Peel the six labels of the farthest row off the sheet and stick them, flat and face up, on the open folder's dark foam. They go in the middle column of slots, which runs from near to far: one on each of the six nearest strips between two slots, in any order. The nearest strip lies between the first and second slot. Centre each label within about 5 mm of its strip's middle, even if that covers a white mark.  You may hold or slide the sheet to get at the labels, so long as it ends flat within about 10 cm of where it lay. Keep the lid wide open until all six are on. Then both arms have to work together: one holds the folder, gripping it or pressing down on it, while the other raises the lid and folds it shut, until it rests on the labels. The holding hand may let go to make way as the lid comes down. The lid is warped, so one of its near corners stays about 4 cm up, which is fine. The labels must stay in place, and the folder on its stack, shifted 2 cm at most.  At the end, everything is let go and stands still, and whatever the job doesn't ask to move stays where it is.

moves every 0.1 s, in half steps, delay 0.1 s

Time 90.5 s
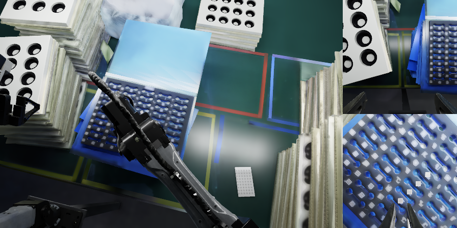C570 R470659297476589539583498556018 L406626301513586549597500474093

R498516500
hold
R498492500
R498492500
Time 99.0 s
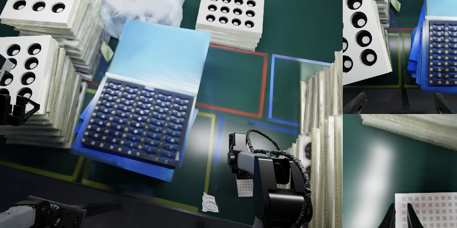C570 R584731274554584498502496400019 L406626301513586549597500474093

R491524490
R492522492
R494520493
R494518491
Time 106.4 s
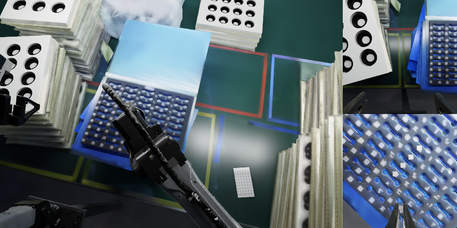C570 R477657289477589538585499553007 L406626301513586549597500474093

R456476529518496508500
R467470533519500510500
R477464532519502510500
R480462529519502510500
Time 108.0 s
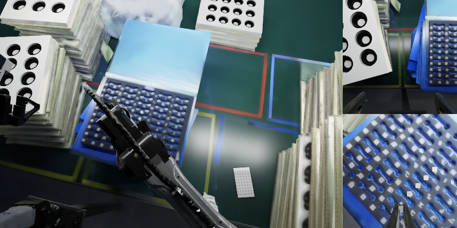C570 R468657293473586544583498556007 L406626301513586549597500474093

R501492498
R501494498
R501494498
R501494498
R501494498
R501494498
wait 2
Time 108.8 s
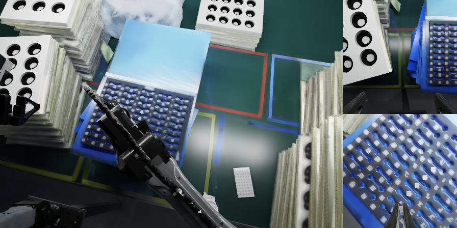C570 R468656293472585544583498556007 L406626301513586549597500474093

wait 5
R500510500
R501518498
R501528498
R501538498
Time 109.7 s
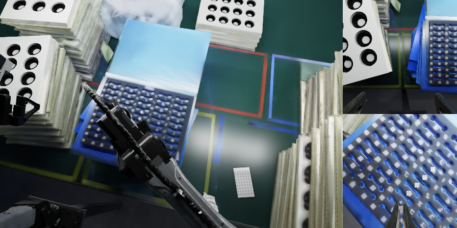C570 R468657292473585544583498556007 L406626301513586549597500474093

R500536500
R497530503
R495520503
R495516503
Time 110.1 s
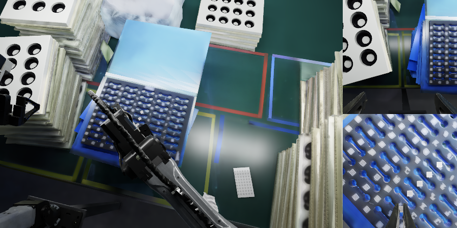C570 R469662292474586543583498556007 L406626301513586549597500474093

R497514503
R499514502
R498510500
R498506500
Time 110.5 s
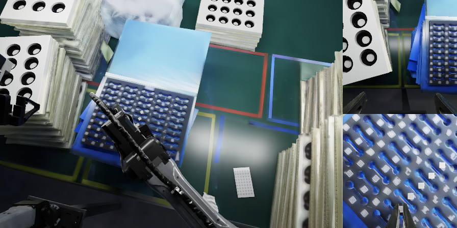C570 R469664292473586544583498556007 L406626301513586549597500474093

R498504500
R498504500
R500504500
R500504500
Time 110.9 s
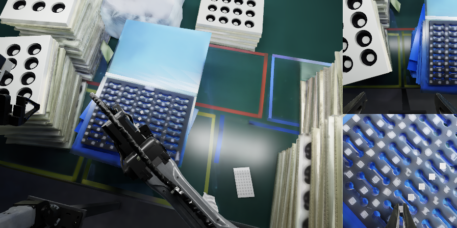C570 R469664292473586544583498556007 L406626301513586549597500474093

R500504500
hold
hold
hold
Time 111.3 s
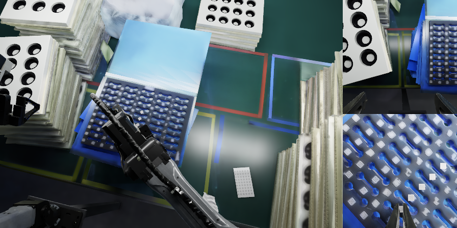C570 R469664292473585544583498556007 L406626301513586549597500474093

hold
R500502498500500500512
R500500498500500500512
R501486498501500504508
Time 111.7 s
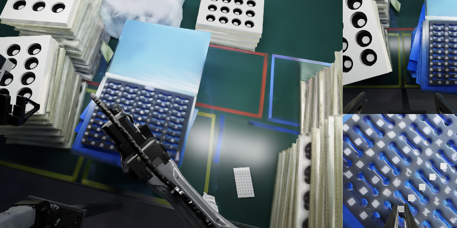C570 R469664292473585544583498556014 L406626301513586549597500474093

R501474498503500505500
R500472498498500500500
R498474500490500494500
R498488500483500490500
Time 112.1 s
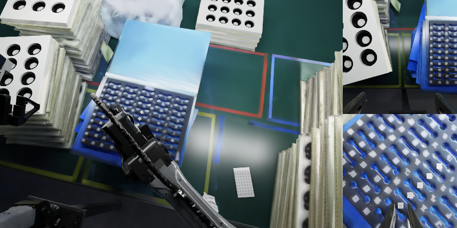C570 R469661292472584545583498555018 L406626301513586549597500474093

R498510500478500487500
R506546492475500483500
R510562489475500483500
R510550491483500488500
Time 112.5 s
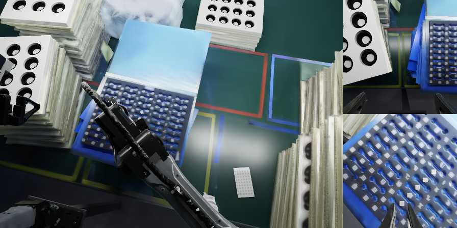C570 R467656293473586543583498556018 L406626301513586549597500474093

R505534497488502493500
R500524502491502496500
R500524502493502496500
R499522504493502496500
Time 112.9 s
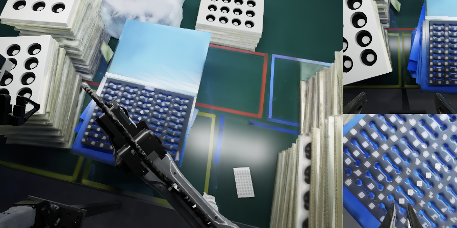C570 R468659292476589539583498556018 L406626301513586549597500474093

R499524504493502496500
R501522504493500496500
R502516500495500497500
R502506500
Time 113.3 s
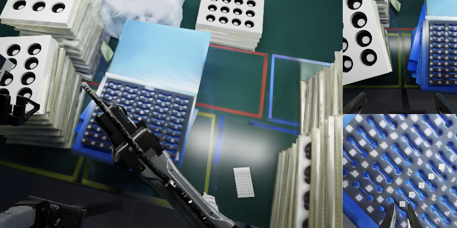C570 R468662292477590537583498556018 L406626301513586549597500474093

hold
R501496504
R500496502
hold
hold
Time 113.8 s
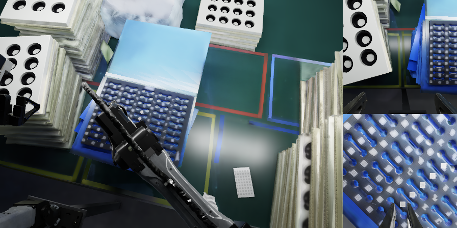C570 R468662292477590537583498556018 L406626301513586549597500474093

hold
R503504503500500500481
R503506503500500500481
R503510503498500499495
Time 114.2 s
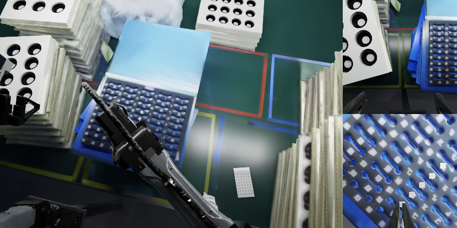C570 R468662292477590537583498556002 L406626301513586549597500474093

R500516502
R498520500
R498522500497500497500
R500526498
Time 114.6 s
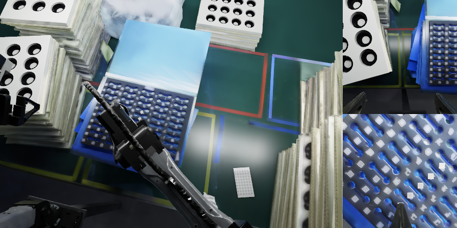C570 R469662292478591536583498556000 L406626301513586549597500474093

R501528498495500495500
R501524496
R501522496
R501518496
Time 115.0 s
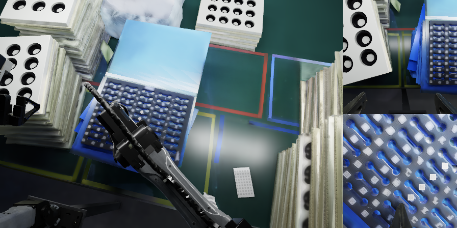C570 R469664292479591535583498556000 L406626301513586549597500474093

R501514498
R501514498
R501514496
R501514496
R501512498
R501512498
R501512496
R501512498
R501512498
R501512498
R501510498
R501510498
R501510498
R501498498500500500500
R500486500502500501500
R500476498505500503500
R501464498508500506500
R503450495508500508500
R503436495511500510500
R517428494511506510520
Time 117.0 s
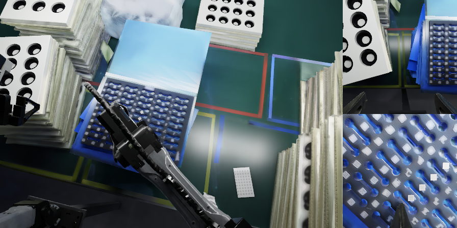C570 R469665292479591535583498556000 L406626301513586549597500474093

R531418493513512509520
R567412486513524509514
R600406486516536508500
R637406488518550508500
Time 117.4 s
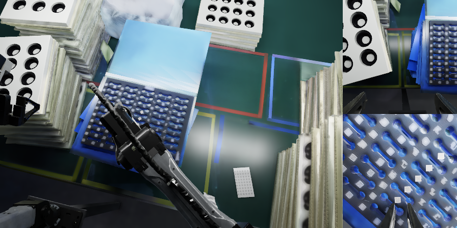C570 R473663290481592535586498551019 L406626301513586549597500474093

R654410492523560509500
R662422490522564507500
R663434492524566507500
R661438492524566507500
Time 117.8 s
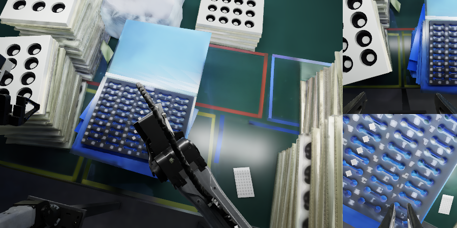C570 R498659287493591540597497525019 L406626301513586549597500474093

R663442492524566505500
R663440492526564504500
R662444490525564502500
R663450486525562500500
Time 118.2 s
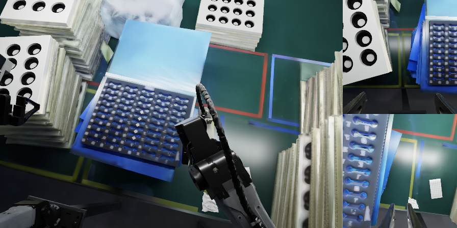C570 R524657284508590543600496491019 L406626301513586549597500474093

R663454484522562499500
R658476483522562497500
R652494484521562495500
R633530487521560493500
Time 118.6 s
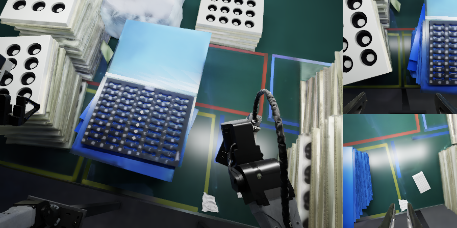C570 R551659281523589540591495458019 L406626301513586549597500474093

R616550495523560492500
R588572506526560490500
R570582516528562489500
R556594526530564487500
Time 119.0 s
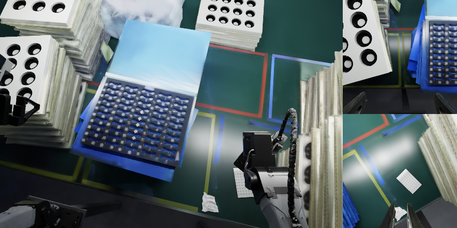C570 R568676274536589528574491433019 L406626301513586549597500474093

R552600529530566487500
R555600530531568484500
R555598534533570484500
R559600533533570482500
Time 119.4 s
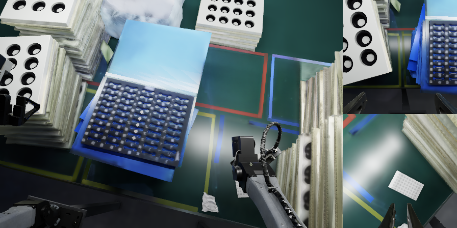C570 R574700271547587514551487415019 L406626301513586549597500474093

R561600533533570482500
R559586531531564482500
R552568535529556483500
R540536548531540482500
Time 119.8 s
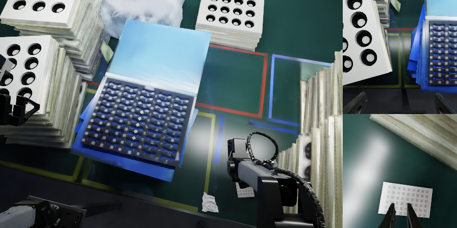C570 R581723267553584498520485403019 L406626301513586549597500474093

R532520550527526483500
R526504541523516486500
R523496538518510488500
R523486536516506488500
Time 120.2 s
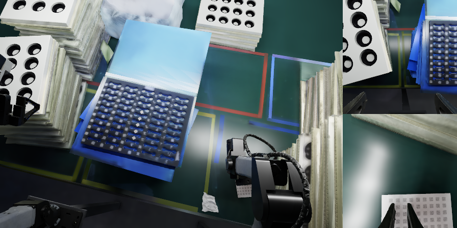C570 R583732269555583496507491401019 L406626301513586549597500474093

R521482534514504488500
R520476532512502489500
R519474528510502489500
R519474526507502488500
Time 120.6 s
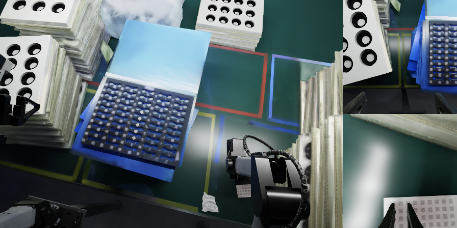C570 R583734270555583498505494400019 L406626301513586549597500474093

R518474524507502488500
R518474524507502488500
R515476521506502490500
R510480514505500495500
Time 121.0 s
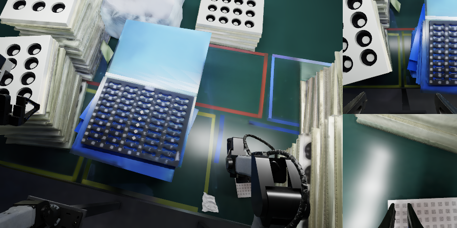C570 R584732272558582499505495400019 L406626301513586549597500474093

R506486509
R503488505
R501490504
R499490504
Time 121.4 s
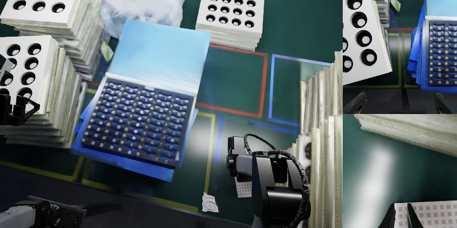C570 R586731273560580499504496400019 L406626301513586549597500474093

R499494502
hold
R497502497
R497502497
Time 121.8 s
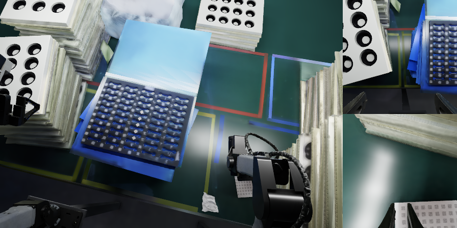C570 R586730274560580501504498400019 L406626301513586549597500474093

R497502497
R497502497
R497502497
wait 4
R496508501
R494512499500496500500
R489518498500494500500
R489524498500492500500
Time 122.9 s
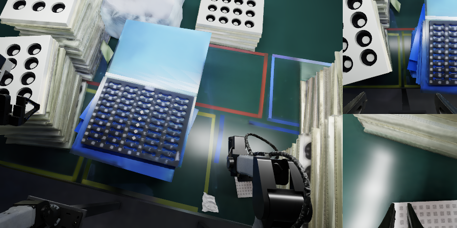C570 R586730273560580500505497400019 L406626301513586549597500474093

R490524500500494500500
R492524502
R494522499
R495522495
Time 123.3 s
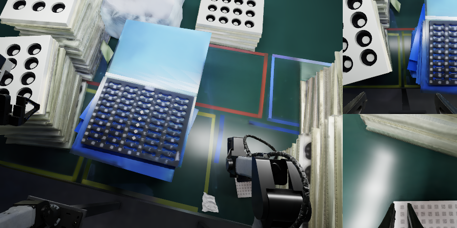C570 R585731273560580503507498400019 L406626301513586549597500474093

R495522495
R495522495
R495518495
R496508499
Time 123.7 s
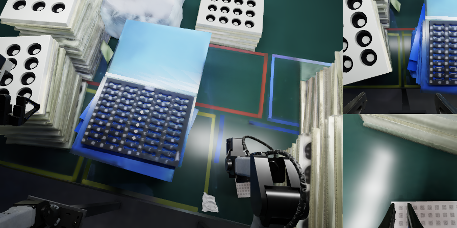C570 R585733272560580502507497400019 L406626301513586549597500474093

R499504504
R501504504
R500506502
R500508502
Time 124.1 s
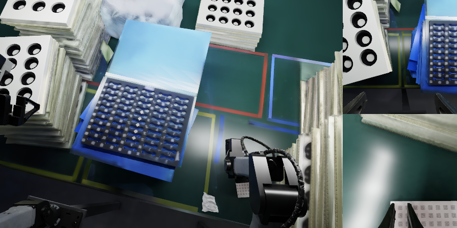C570 R584734272560580502508497400019 L406626301513586549597500474093

R500508500
R498508500
R498504500
hold
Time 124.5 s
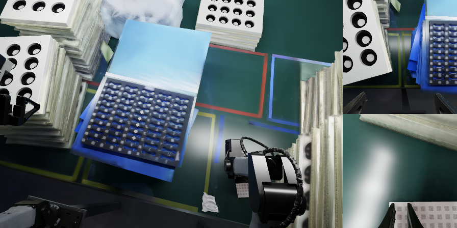C570 R584735272560580502508497400019 L406626301513586549597500474093

hold
hold
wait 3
R500502498500500500487
R500502498500500500487
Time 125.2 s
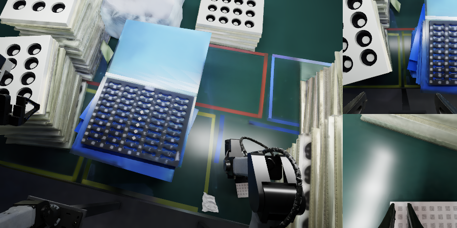C570 R584735273560580503508497400015 L406626301513586549597500474093

R499502496498500500494
R499502496
R501502496
R501502496
R500494500
R501484504
R499450504
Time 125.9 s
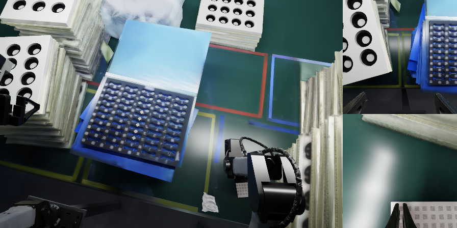C570 R584735273560580503508497400007 L406626301513586549597500474093

R499414504500498502500
R495366514504478501500
R492332518507460502500
R484324512502444501500
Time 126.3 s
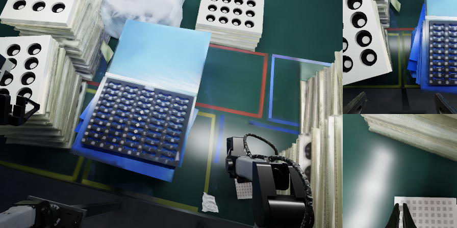C570 R584724273559580504512496401007 L406626301513586549597500474093

R477332506499436502500
R467340502494432501500
R460346497490430500500
R454348499490428500500
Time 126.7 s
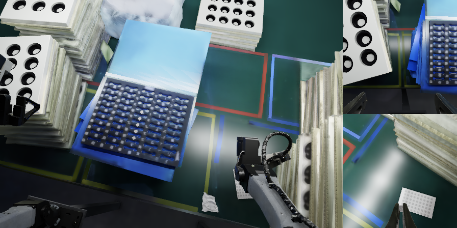C570 R581697275555580523539500408007 L406626301513586549597500474093

R451344503490428500500
R445338509494428501500
R436338509496428501500
R415352504494428501500
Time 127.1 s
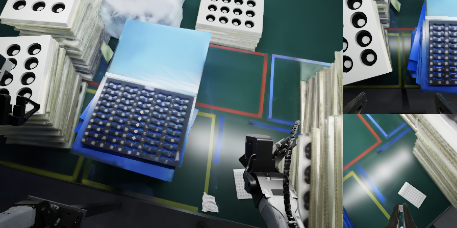C570 R574674278544582537567498426007 L406626301513586549597500474093

R400364501494428501500
R377390501496430501500
R366408497499432502500
R354436498499434502500
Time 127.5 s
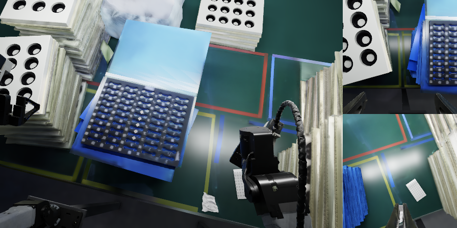C570 R556655281528583548589496454007 L406626301513586549597500474093

R349454503501436504500
R346472510501438504500
R345478514503438503500
R344474519506440507500
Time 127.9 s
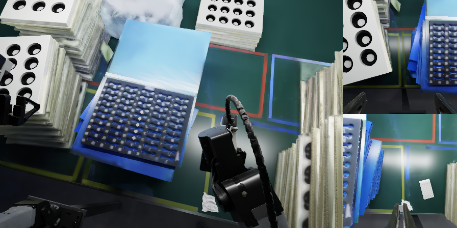C570 R531652281511586550599494488007 L406626301513586549597500474093

R341468524508440508500
R338464527509438510500
R334462527511438512500
R333466526511436512500
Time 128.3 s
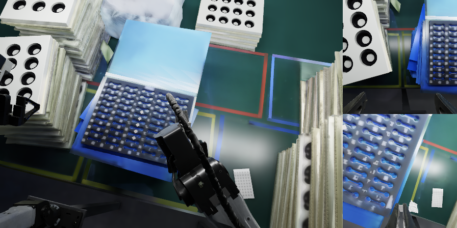C570 R506653283496588548598494519007 L406626301513586549597500474093

R331468524509434512500
R349474524509444512500
R365480522510456514500
R400486514509472512500
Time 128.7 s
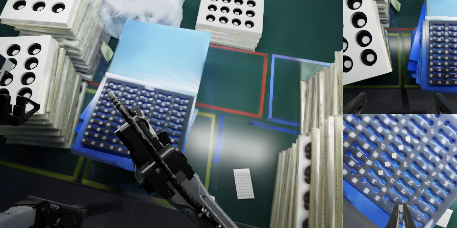C570 R481655285482588543588495547007 L406626301513586549597500474093

R421488513510484514500
R442482514512490514500
R457478517512494516500
R465470517512496516500
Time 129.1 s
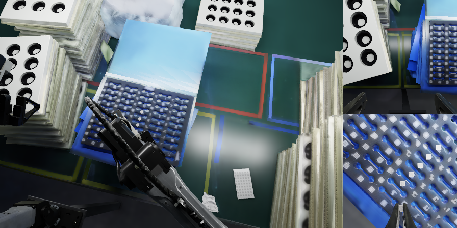C570 R472660285479589540584496555007 L406626301513586549597500474093

R471468515512498516500
R475468514512498514500
R476468512510498514500
R479470513509498512500
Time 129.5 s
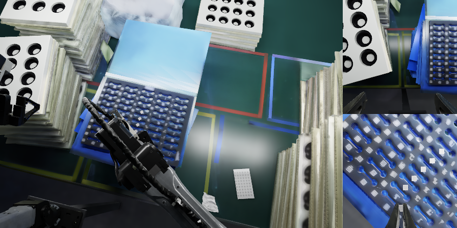C570 R470660286477588541583496555007 L406626301513586549597500474093

R480470513509498512500
R480468513509498512500
R482470510509498512500
R485474508506498509500
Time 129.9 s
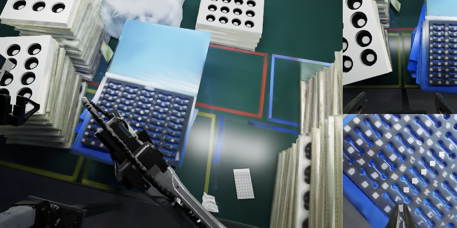C570 R469659286476587542583497555007 L406626301513586549597500474093

R491480504504498507500
R496484499
R500490498
R503494497
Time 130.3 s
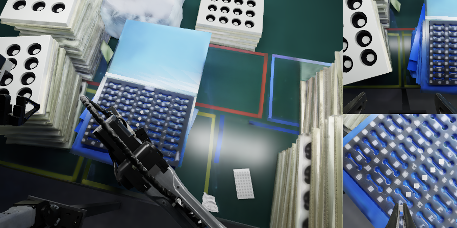C570 R467657288472586544583498555007 L406626301513586549597500474093

R503494497
R503494497
R503494497
R503494497
R503494497
R503496497
hold
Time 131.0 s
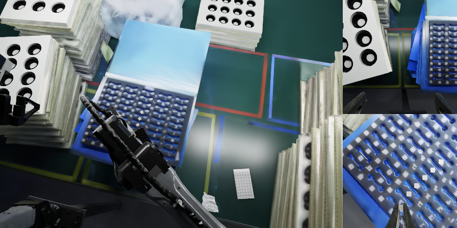C570 R467656287472585544583499556007 L406626301513586549597500474093

R504504499
R502506500
R502506500
R502506500
R502506500
R502506500
R502506500
R501512498
R501520498
R501530496
